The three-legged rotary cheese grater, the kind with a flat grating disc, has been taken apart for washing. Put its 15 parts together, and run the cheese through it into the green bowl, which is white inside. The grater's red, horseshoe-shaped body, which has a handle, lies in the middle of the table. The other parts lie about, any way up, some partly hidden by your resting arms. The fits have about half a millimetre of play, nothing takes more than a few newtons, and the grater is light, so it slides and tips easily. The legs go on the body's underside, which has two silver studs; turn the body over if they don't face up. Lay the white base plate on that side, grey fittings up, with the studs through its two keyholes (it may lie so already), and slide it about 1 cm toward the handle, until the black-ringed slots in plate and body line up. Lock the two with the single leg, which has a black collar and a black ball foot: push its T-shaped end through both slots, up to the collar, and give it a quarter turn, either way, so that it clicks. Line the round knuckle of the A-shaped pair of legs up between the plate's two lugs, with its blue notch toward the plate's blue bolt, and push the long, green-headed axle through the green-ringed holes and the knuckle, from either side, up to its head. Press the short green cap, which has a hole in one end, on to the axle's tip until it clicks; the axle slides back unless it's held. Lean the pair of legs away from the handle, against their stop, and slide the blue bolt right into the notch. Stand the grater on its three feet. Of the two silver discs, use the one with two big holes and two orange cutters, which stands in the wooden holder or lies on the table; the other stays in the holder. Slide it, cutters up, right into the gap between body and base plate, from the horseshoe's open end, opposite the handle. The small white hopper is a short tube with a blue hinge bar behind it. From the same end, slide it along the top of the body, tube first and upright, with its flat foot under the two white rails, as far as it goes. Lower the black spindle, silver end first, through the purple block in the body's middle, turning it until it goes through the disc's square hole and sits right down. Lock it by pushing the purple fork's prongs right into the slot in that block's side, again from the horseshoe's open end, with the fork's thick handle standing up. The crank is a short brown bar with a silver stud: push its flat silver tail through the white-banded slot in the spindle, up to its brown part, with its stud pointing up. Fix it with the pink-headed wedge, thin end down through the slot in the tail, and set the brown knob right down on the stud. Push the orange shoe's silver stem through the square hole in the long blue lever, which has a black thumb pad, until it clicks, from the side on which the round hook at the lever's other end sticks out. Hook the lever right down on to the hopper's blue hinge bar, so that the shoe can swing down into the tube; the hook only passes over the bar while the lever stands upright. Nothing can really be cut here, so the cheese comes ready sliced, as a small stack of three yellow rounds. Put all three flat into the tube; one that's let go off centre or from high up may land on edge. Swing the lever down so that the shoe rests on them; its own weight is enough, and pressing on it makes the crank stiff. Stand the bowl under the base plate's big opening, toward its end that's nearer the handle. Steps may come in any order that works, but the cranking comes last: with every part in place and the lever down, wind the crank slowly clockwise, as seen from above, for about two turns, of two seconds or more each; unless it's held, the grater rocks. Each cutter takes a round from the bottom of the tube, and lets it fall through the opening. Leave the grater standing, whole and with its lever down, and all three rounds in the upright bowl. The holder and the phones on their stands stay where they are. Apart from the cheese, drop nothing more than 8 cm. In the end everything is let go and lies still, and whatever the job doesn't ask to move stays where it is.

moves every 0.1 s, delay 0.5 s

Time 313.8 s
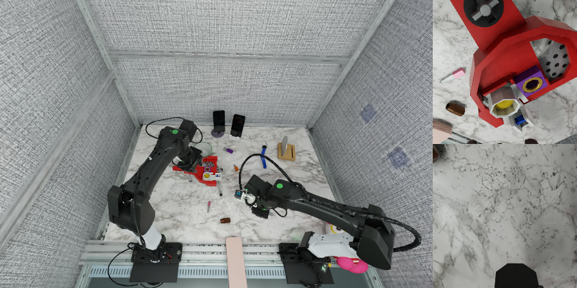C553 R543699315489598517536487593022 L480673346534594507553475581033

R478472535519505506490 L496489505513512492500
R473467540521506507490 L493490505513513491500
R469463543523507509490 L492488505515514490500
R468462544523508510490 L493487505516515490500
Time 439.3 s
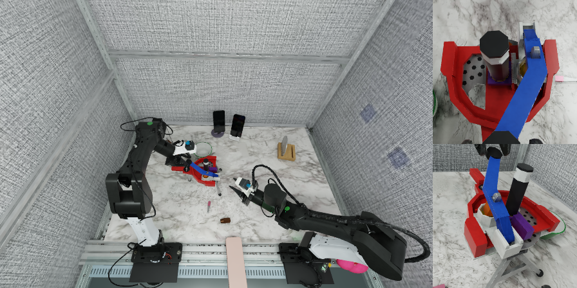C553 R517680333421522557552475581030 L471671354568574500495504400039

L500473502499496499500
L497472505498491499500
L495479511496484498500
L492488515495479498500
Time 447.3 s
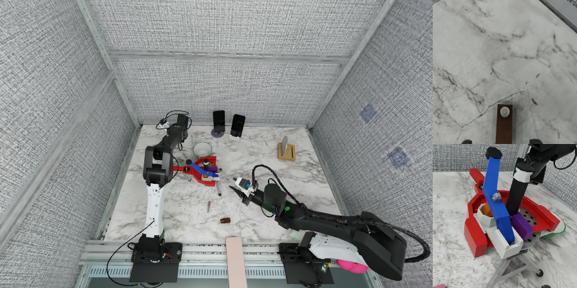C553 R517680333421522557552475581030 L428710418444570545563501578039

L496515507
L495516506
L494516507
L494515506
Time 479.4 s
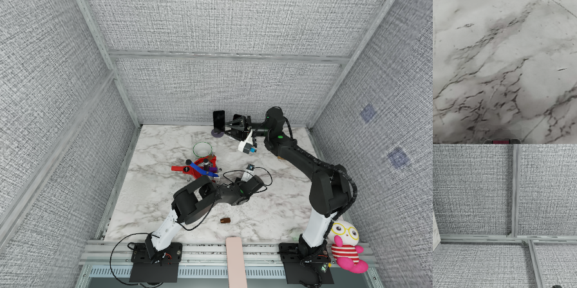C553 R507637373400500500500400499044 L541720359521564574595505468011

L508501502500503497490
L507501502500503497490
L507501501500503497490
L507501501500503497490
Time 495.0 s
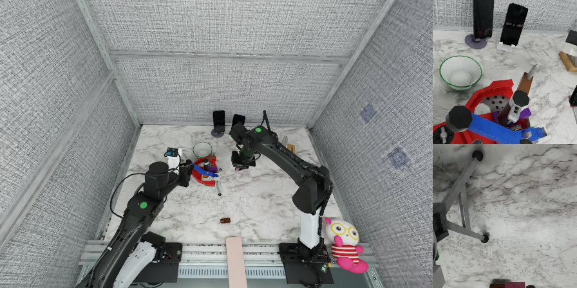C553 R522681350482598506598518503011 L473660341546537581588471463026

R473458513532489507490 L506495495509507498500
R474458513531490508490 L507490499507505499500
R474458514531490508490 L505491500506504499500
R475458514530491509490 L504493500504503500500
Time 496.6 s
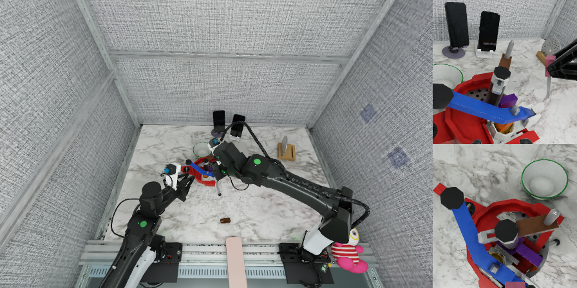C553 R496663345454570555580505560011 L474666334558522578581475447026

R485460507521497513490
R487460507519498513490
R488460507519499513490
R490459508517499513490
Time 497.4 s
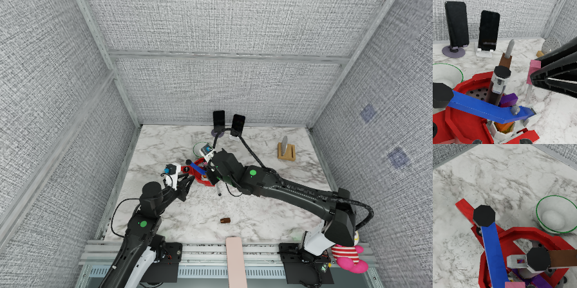C553 R488663344443556560570495571011 L474666334558522578581475447026

R496466510512501512490
R496468511512501512490
R496470510511501511490
R496471511510501511490
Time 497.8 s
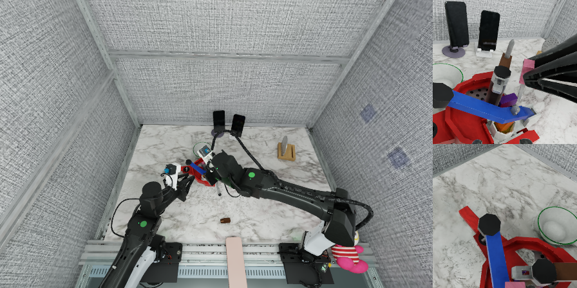C553 R486663345441552562568492573011 L474666334558522578581475447026

R497472512509502511490
R498476514509502511490
R498479515508502510490
R498481516508502510490
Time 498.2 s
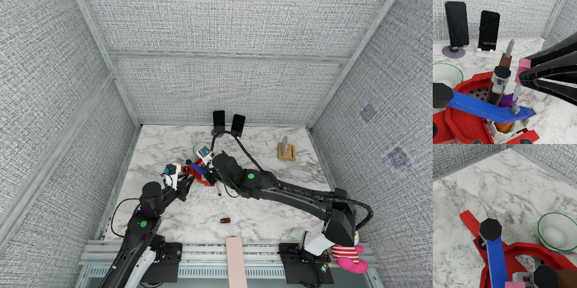C553 R485663345439549562567490573011 L474666334558522578581475447026

R497481516507502510490
R496481514507501509490
R496480512507501509490
R496478510507501509490
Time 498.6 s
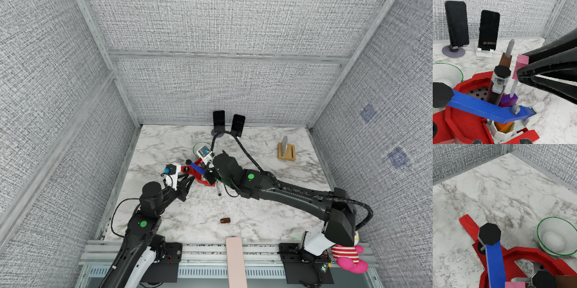C553 R485662346438547563568490573011 L474666334558522578581475447026

R497477509507502509490
R497478509507502509490
R497477509507502509490
R498479509507502508490
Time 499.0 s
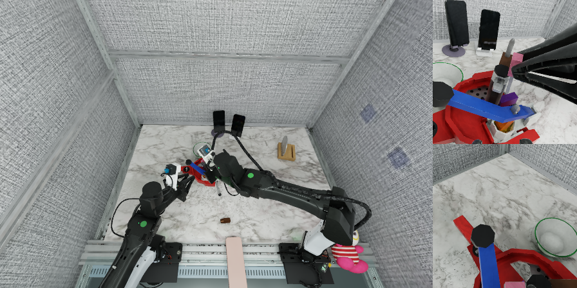C553 R485663348438547563568491573011 L474666334558522578581475447026

R498480508506502507490
R498483506505501506490
R499486504504501505490
R500490502503501503490
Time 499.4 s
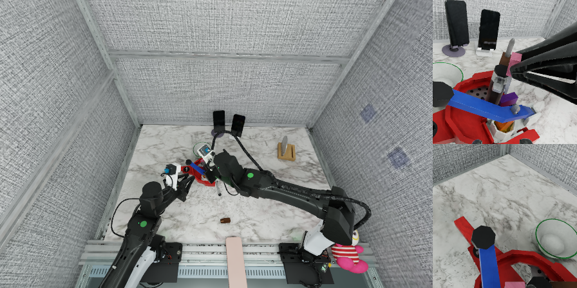C553 R485663349437545564568491573011 L474666334558522578581475447026

R501494501
R501496500
R501497499
R501498499
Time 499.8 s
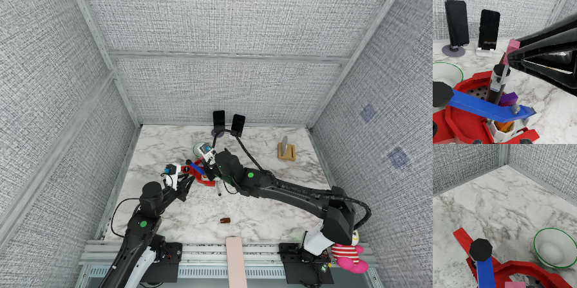C553 R484659350436540565569492572011 L474666334558522578581475447026

R500498498
R500498499
R500498499
R500498499
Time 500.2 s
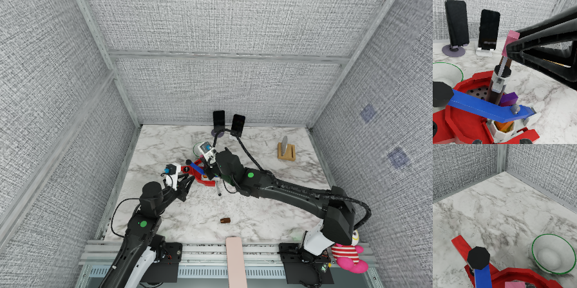C553 R484659351436538567569491572011 L474666334558522578581475447026

R500498499
R500498499
R500498499
hold
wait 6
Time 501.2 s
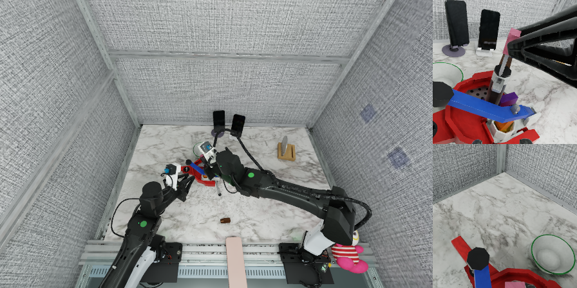C553 R484658351436538567569491572011 L474666334558522578581475447026

hold
hold
R500501500
R500503501501499501490
R500505501
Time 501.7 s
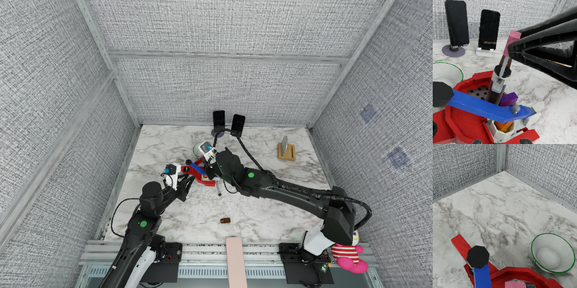C553 R484659351436538567569491572011 L474666334558522578581475447026

R500507501
R500508500
R501508500
R501507500
R500506500
R500506500
R501506501
R500506500
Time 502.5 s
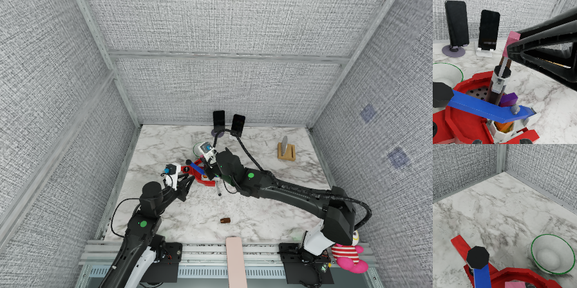C553 R484659351436538567569491572011 L474666334558522578581475447026

R500503501
hold
hold
hold
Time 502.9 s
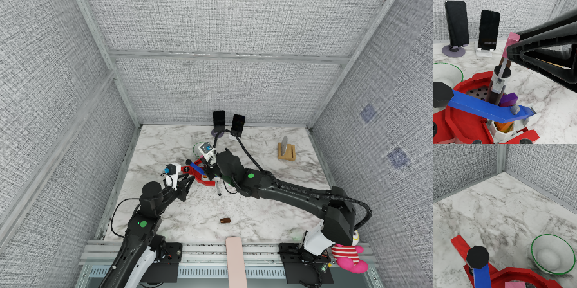C553 R484660351436537567569491572011 L474666334558522578581475447026

hold
hold
R500503500
R500504500
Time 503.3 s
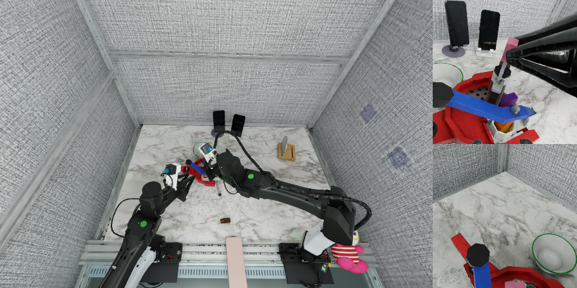C553 R484660351435537566569491572011 L474666334558522578581475447026

R500506500
R500506500
R500507501
R500507501
R500506501
R499504501
R499503501
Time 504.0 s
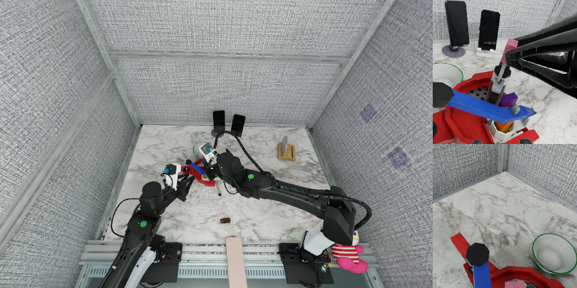C553 R485661351435537566569491572011 L474666334558522578581475447026

R499502501
R499503501
R499503501
R499503501
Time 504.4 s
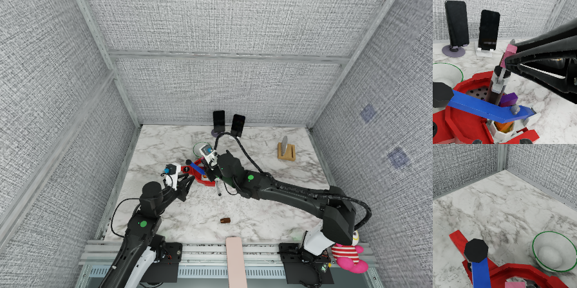C553 R485662351435537566569491572011 L474666334558522578581475447026

R499503500
R499503500
R499503500
R499503500
R499503500
R499503500
R499502500
R499500500
R499497499
R499494499
R499492498
R498490498
R498488498
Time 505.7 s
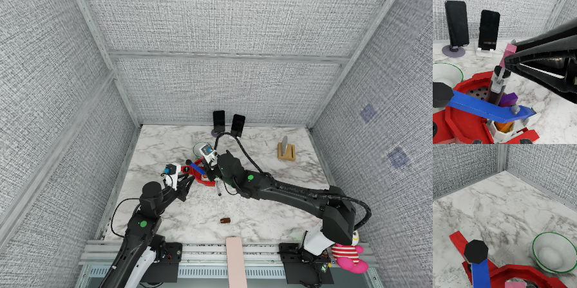C553 R485662351435537566569491572011 L474666334558522578581475447026

R498486498
R499489498
R500491498
R500493498
R500492498
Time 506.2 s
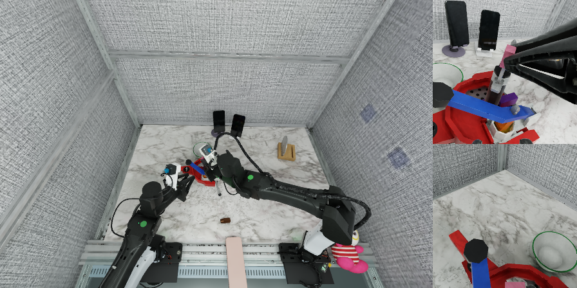C553 R485662351435537566569491572011 L474666334558522578581475447026

R499491498
R499491498
R500492499
R501495499
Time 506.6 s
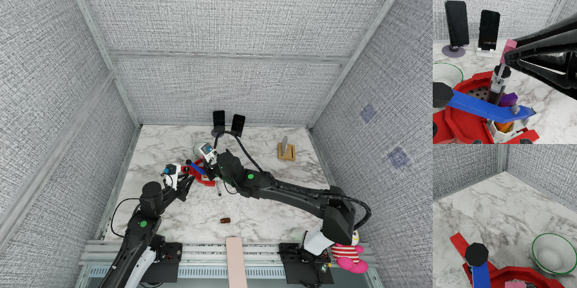C553 R485661351435537566569491572011 L474666334558522578581475447026

R501498499
R501497499
R501496499
R500496499
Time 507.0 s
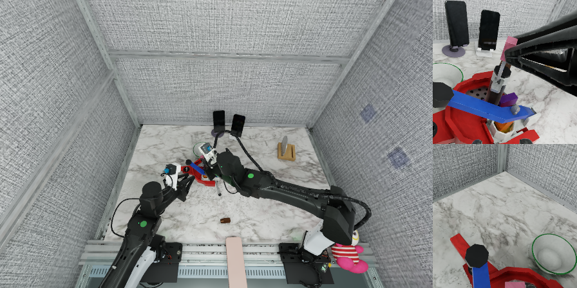C553 R484660351435537566569491572011 L474666334558522578581475447026

R500496499
R500496500
R501496500
R500496500
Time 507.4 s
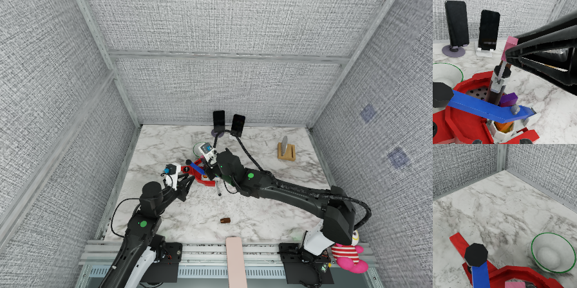C553 R485660351436538566569491572011 L474666334558522578581475447026

R501496500
R501496500
R500497500
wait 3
R499501500500502500490
R498502500499505499490
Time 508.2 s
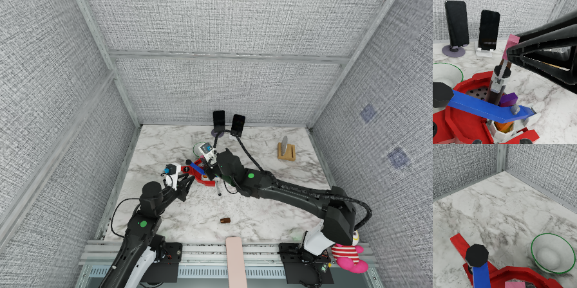C553 R485659351435537567569491572011 L474666334558522578581475447026

R498502500499505499490
R498504500498504499490
R500511502498503498490
R501515502497502497490
R500515501497501497490
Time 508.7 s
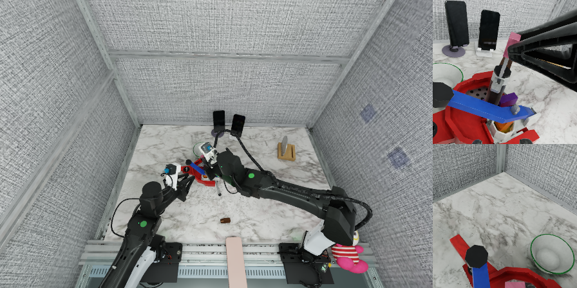C553 R485658351436537568570491571011 L474666334558522578581475447026

R500515501497500497490
R500514501498500497490
R499513501498500497490
R499511501
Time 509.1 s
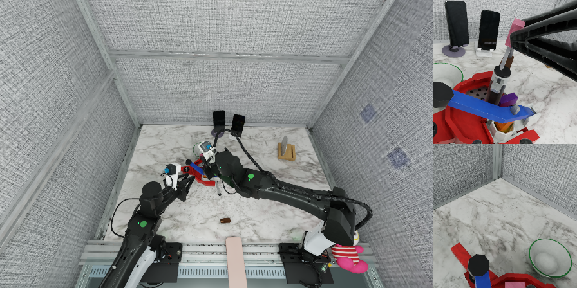C553 R484655351437535570572491569011 L474666334558522578581475447026

R500507500
R500502500
hold
hold
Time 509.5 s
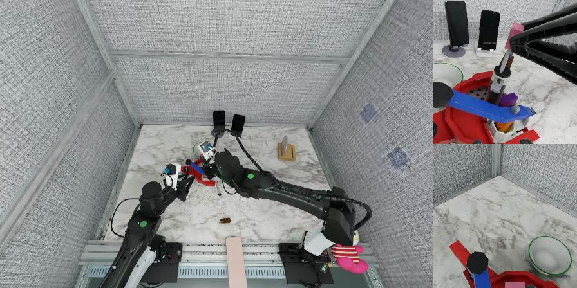C553 R484657351438537570572491569011 L474666334558522578581475447026

R501502500
R501504501
R501504501
R500504500
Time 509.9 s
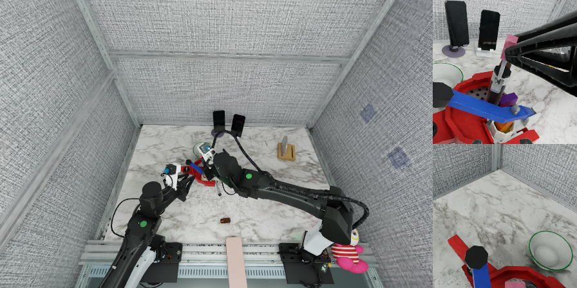C553 R484660351439539569572491569011 L474666334558522578581475447026

R500504499
R500504499
R500504500
R500504499
R499502500
hold
R499498500
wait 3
R500501500
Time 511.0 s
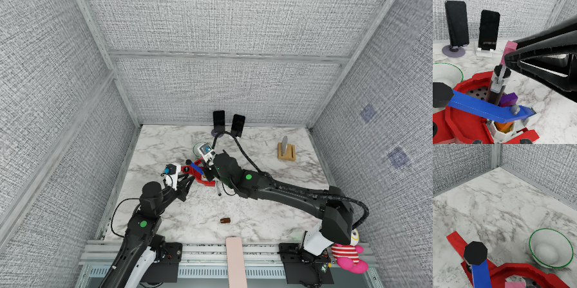C553 R484661351439539569572491569011 L474666334558522578581475447026

R501503501
R501504501
R502505502
R502505502
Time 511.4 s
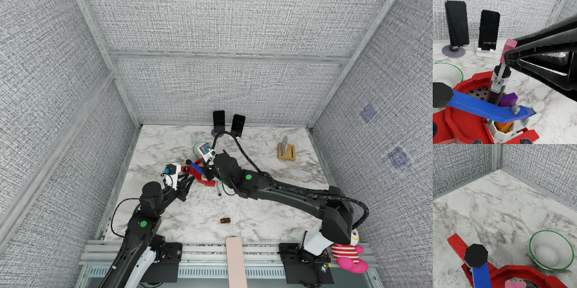C553 R484661351439538569572491569011 L474666334558522578581475447026

R502506503
R501505503
R501503503
R501502503
R501502503
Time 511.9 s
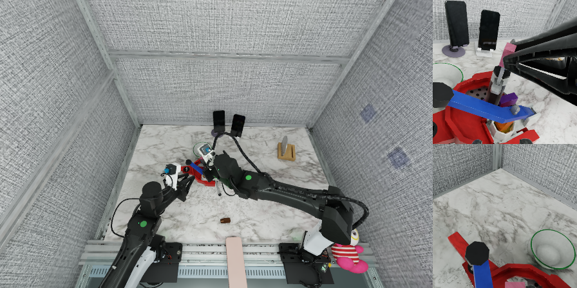C553 R484662350438538569572491569011 L474666334558522578581475447026

R501502503
R501502502
R501502501
hold
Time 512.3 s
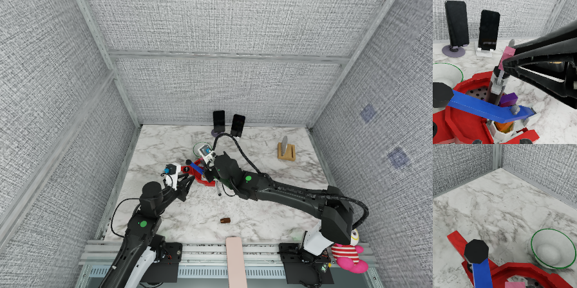C553 R484662350438538569572491569011 L474666334558522578581475447026

hold
hold
R500503500
R500506500
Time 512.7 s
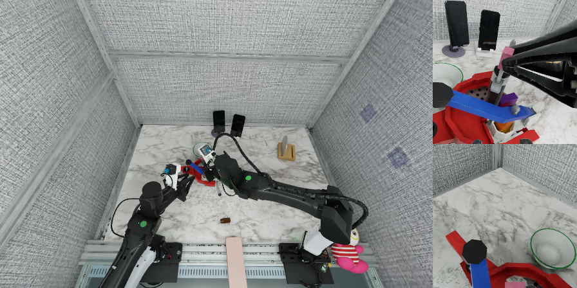C553 R484663351438538569572492569011 L474666334558522578581475447026

R500506501500499500490
R499507501
R499506501
R499504500
R499502500
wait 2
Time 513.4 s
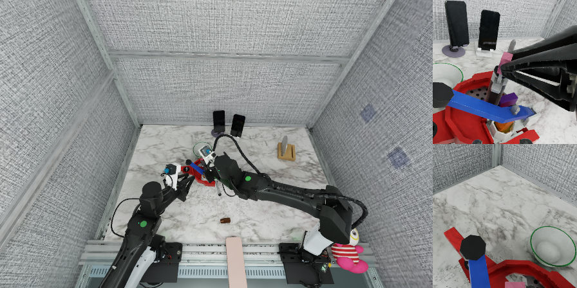C553 R485665351438539568571491569011 L474666334558522578581475447026

hold
hold
R499500500500500500514 L500501500499500500523
R499499500500500500514 L499501500499500500523
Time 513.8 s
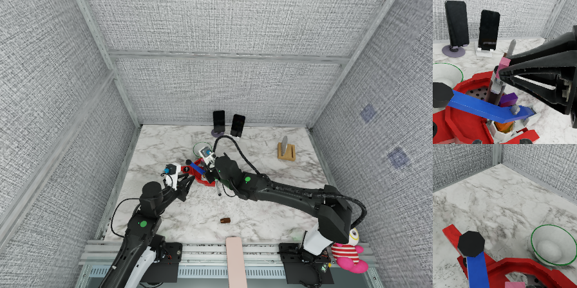C553 R485666351438539568571491570011 L474666334558522578581475447026

R500499500500500500512 L499501500499500500512
hold
hold
hold
R501495496
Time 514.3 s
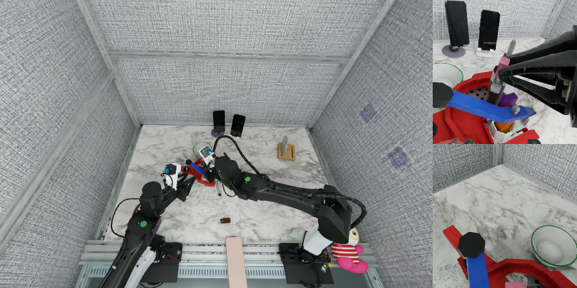C553 R485666351438538568571491570023 L474666334558522578581475447048

R502491492
R506483488 L501501498499501501500
R510476484 L500501496499502503500
R514466482 L500502492498503505500
R516459481 L500503489497504508500
R518458491501503501500 L501505486497506510500
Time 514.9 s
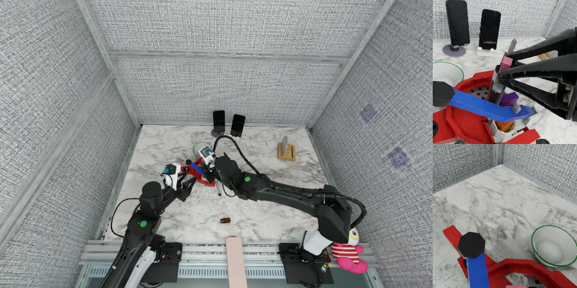C553 R485666351438539568571491570024 L474666334558522578581474447048

R518459501501505501500 L502508484496507512500
R519458509500506500500 L503512480494509516500
R521457512500507500500 L503515477493510518500
R525454515500508500500 L504517477492511520500
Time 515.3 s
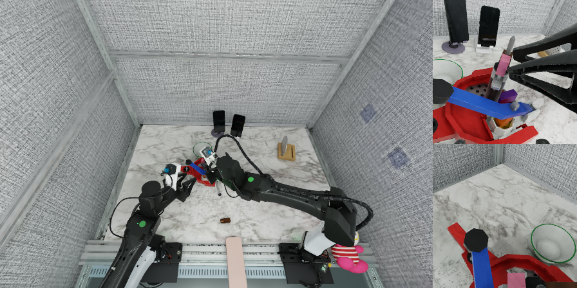C553 R487661348437539567570491571024 L474666333558525577581475447048

R526454514499508499500 L505522478491510521500
R524459511499508499500 L504524482491509520500
R524461512499507498500 L502524484492507520500
R524466513498507497500 L501521486493506519500
